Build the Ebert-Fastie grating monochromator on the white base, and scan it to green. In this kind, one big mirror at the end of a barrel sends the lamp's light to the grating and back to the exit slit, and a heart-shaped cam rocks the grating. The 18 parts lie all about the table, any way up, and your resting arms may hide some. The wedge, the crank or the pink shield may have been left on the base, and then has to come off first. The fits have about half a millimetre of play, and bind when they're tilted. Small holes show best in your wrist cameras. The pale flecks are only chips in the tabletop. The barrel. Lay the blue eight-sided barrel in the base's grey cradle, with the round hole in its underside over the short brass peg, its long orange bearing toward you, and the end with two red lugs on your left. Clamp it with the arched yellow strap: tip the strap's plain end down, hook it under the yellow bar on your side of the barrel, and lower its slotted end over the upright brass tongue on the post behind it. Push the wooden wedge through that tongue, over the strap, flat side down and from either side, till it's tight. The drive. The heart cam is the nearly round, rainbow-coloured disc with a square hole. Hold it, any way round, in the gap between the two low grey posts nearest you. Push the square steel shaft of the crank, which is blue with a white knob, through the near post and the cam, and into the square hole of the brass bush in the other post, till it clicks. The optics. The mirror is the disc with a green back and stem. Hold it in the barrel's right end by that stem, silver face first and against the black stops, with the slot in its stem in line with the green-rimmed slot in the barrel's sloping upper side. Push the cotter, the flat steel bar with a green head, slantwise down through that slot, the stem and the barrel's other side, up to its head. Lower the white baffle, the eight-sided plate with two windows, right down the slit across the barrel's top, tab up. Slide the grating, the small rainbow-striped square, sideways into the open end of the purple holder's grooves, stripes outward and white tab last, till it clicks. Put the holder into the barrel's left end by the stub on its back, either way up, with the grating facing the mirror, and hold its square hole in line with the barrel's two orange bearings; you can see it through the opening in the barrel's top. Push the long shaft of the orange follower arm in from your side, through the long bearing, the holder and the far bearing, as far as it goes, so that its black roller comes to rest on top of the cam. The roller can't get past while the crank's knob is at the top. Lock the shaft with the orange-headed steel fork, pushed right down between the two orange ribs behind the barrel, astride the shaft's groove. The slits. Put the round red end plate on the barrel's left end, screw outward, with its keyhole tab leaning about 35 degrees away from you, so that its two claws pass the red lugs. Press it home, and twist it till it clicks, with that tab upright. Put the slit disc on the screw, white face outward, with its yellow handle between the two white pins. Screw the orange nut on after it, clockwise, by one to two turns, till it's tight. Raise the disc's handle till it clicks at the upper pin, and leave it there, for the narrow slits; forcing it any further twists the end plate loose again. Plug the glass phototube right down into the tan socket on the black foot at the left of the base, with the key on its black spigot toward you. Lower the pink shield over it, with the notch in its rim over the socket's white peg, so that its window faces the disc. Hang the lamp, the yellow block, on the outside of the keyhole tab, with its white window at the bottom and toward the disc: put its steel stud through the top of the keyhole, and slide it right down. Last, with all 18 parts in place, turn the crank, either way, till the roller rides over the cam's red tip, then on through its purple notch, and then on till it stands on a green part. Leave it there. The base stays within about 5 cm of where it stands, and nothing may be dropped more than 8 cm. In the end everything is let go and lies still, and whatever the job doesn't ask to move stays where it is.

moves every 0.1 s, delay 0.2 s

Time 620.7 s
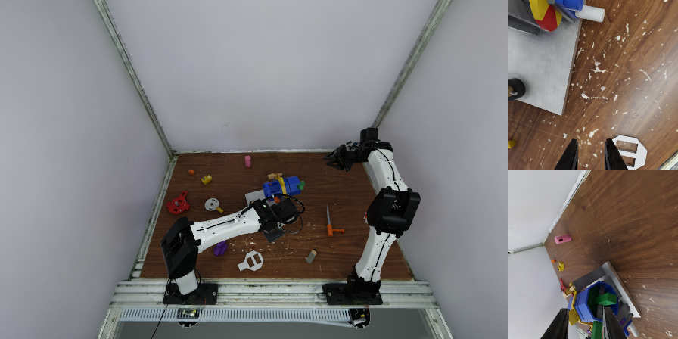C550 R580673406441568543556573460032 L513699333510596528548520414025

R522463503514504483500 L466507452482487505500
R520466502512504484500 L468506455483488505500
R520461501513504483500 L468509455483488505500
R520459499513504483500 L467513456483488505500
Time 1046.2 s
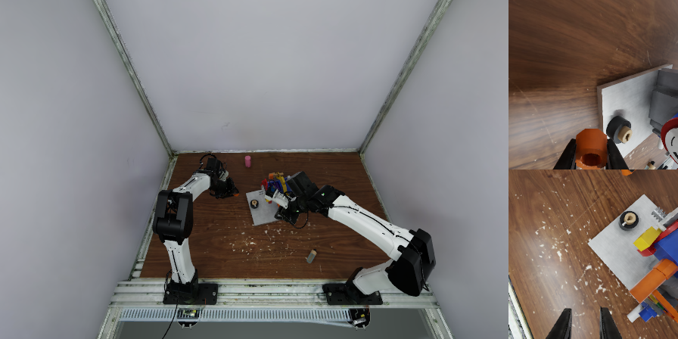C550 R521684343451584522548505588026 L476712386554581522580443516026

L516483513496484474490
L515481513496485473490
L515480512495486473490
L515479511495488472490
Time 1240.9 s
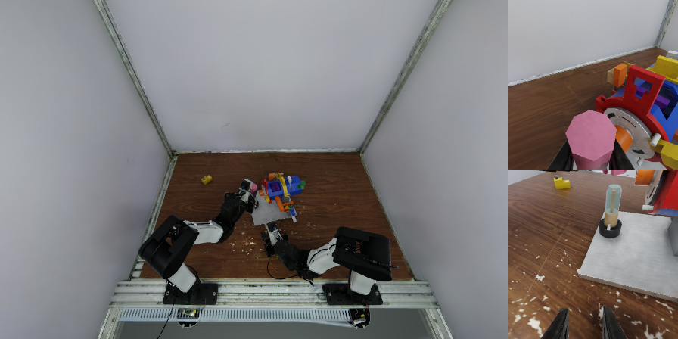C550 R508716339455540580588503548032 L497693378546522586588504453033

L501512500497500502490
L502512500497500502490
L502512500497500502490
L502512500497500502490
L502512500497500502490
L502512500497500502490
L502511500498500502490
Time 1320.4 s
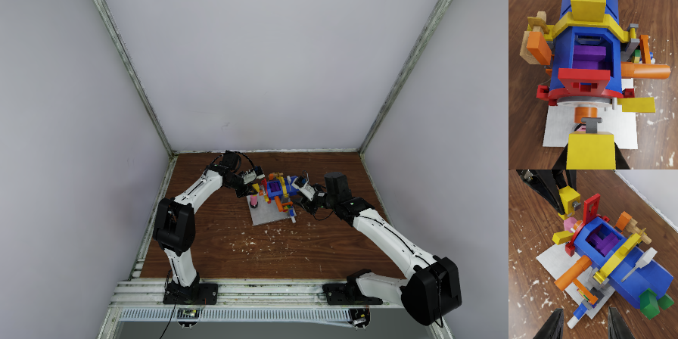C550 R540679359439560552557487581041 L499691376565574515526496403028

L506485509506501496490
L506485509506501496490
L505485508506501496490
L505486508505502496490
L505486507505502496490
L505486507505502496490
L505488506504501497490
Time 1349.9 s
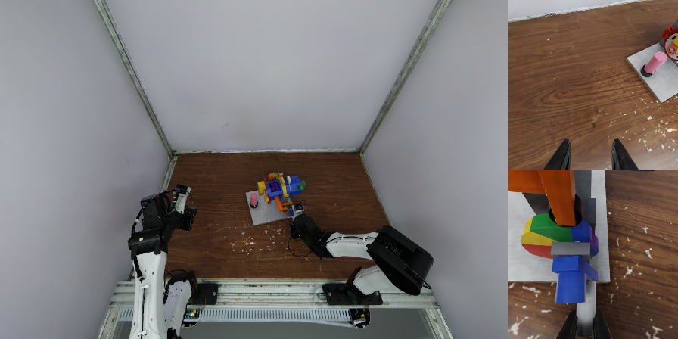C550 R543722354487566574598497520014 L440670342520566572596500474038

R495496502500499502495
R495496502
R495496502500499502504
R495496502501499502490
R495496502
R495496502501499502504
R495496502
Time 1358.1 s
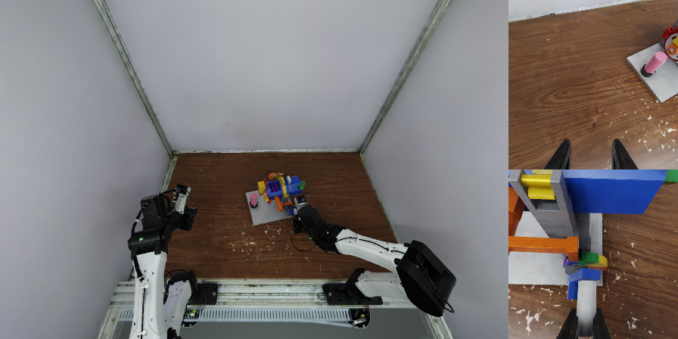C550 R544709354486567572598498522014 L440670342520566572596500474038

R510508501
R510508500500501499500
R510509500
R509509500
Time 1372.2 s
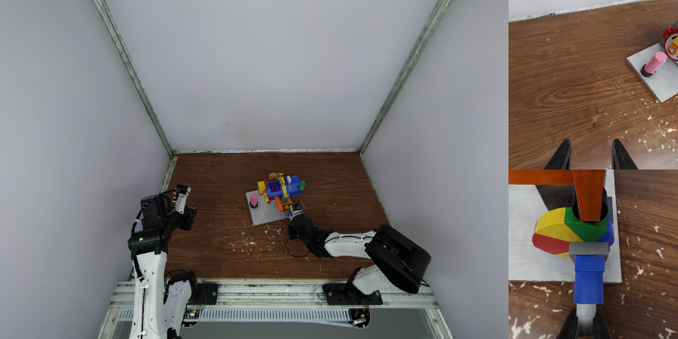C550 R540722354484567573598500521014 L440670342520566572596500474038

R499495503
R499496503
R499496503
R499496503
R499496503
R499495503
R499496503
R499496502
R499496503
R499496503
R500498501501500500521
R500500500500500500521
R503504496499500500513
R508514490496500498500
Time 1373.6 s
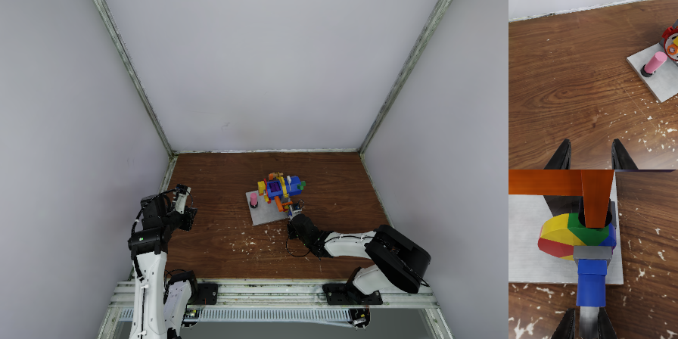C550 R539720354483565574598501522027 L440670342520566572596500474038

R512519487494500497500
R513520486493500496500
R513519487494500496500
R513517488494501495500
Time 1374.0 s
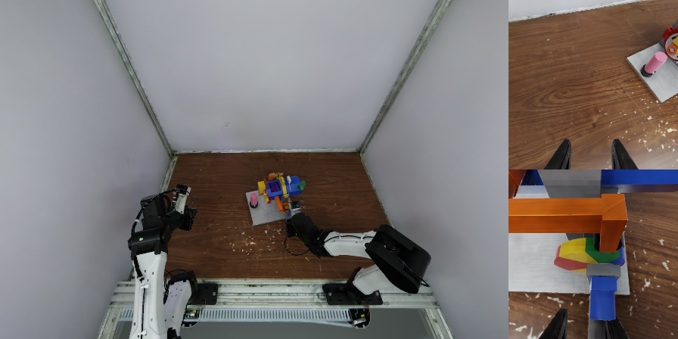C550 R537719355480563575597503523034 L440670342520566572596500474038

R513516490495501495500
R513515491495501495500
R512514491496501495500
R511513492496501495500
R512513492496501495500
R512513492496501495500
R511513492496501495500
R512513492496501495500
R512513492496501495500
R512513492496501495500
R511513492496501495500
R511513492496501495500
R511513492496501495500
R511512492496501495500
R511512492496501495500
R511512493496501496500
R510511493497501496500
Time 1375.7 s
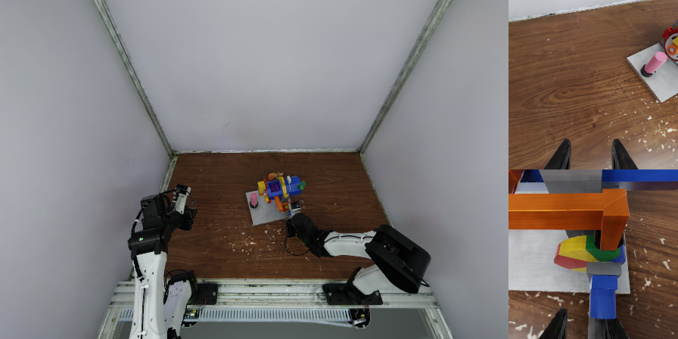C550 R538719355480564575597503523034 L440670342520566572596500474038

R510510494497501496500
R510510494497501496500
R510510494497501496500
R510510494497501496500
R509510494497501496500
R509509494498501497500
R507506496499501498500
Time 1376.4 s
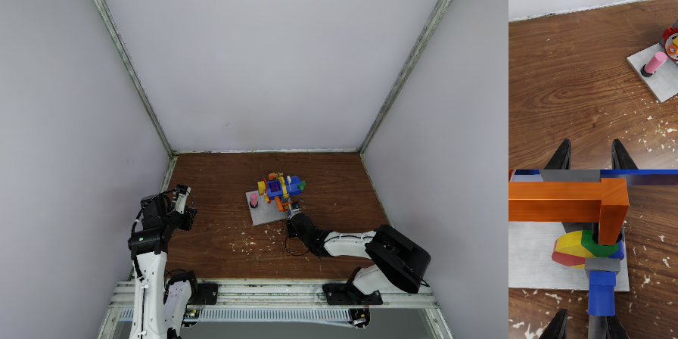C550 R538720355481565574597502523034 L440670342520566572596500474038

R505504498
R503501499
R503501500
R503501500
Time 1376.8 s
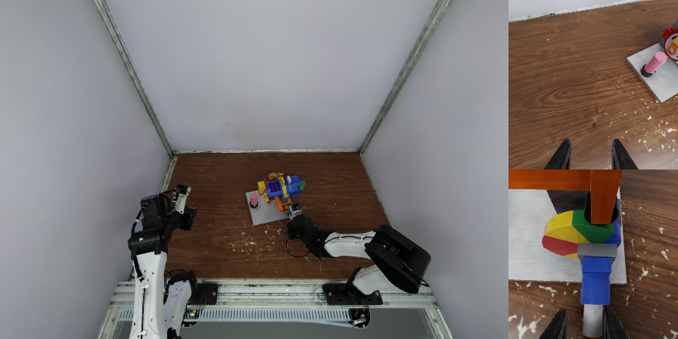C550 R539722353482566573597501523034 L440670342520566572596500474038

R503501500
R503501500
R503501500
R503500500
R502500500
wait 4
R503492492
R505484484
R507477476
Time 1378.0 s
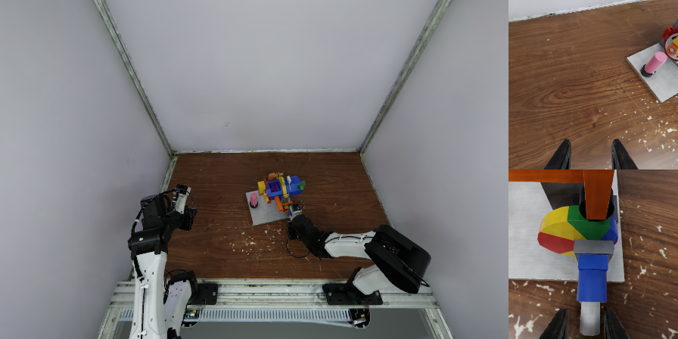C550 R540722353483566573597500522034 L440670342520566572596500474038

R508476474
R509478477497502498500
R510480480496503496500
R508476484496503496500
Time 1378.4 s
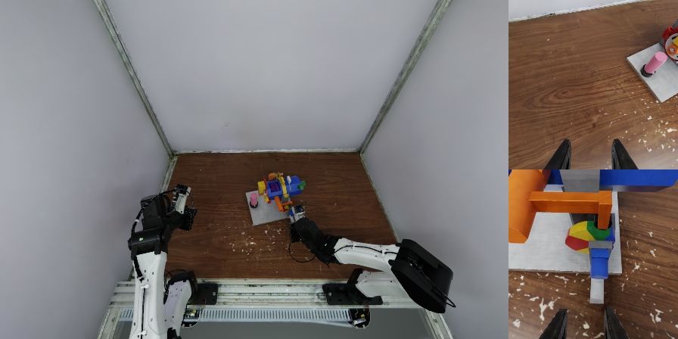C550 R540713347480563575597502524034 L440670342520566572596500474038

R504469487497503498500
R503477492498502499500
R504488495498502499500
R505498497497502498500
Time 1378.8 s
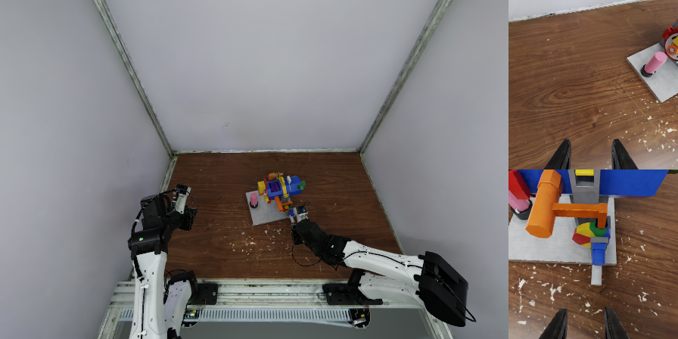C550 R541705343481565574597501524034 L440670342520566572596500474038

R502498498
R500495500
R498493501
R498492502
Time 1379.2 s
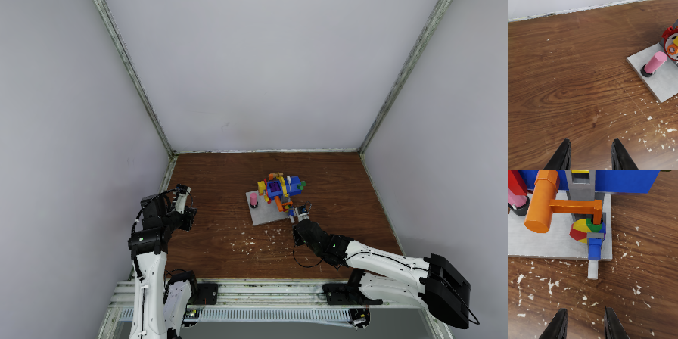C550 R543705341484567573597498523034 L440670342520566572596500474038

R497492502
R497492502
R497492502
R497492502
R497492502
R497492502
R497492502
R498495501
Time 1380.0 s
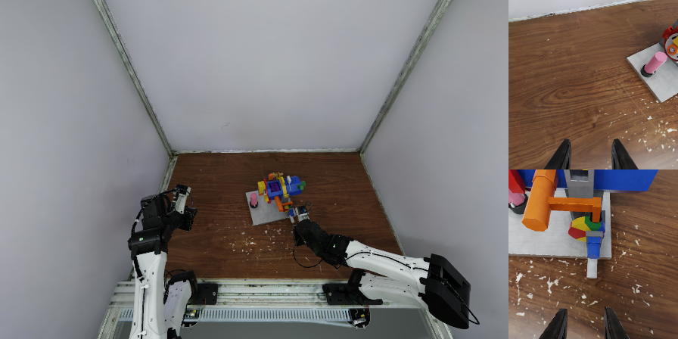C550 R543705341484567572597498523034 L440670342520566572596500474038

R499498500
hold
hold
hold
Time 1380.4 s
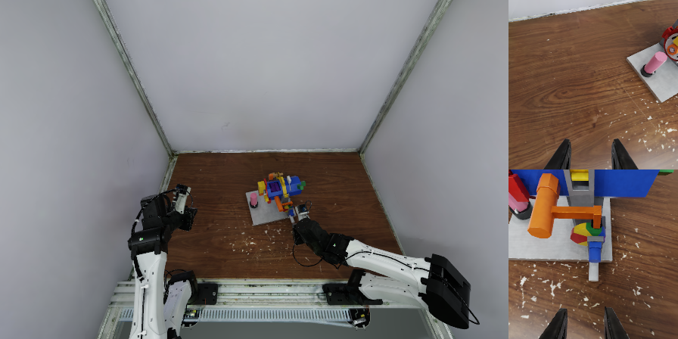C550 R542703342484567573598500522034 L440670342520566572596500474038

hold
hold
hold
hold
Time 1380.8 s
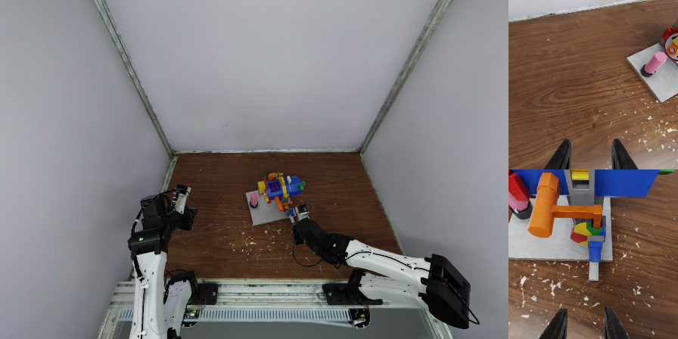C550 R542703341484567573598500522034 L440670342520566572596500474038

hold
hold
hold
hold
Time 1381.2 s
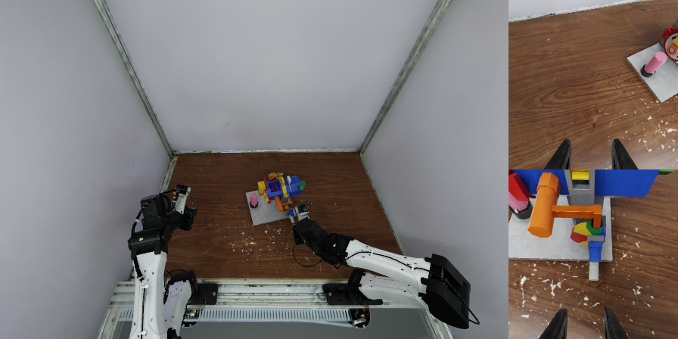C550 R542703341484567573598500522034 L440670342520566572596500474037

hold
hold
hold
hold
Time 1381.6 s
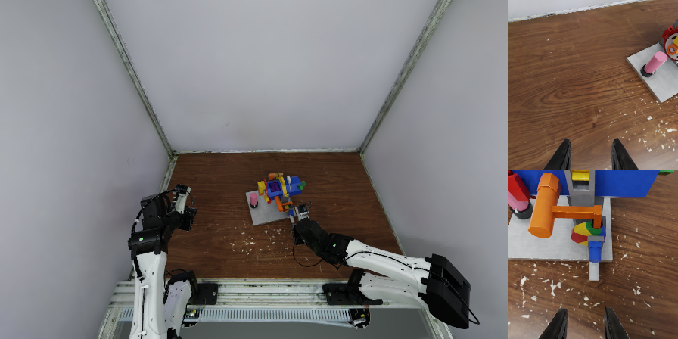C550 R542703342484567573598500522034 L440670342520566572596500474037

done
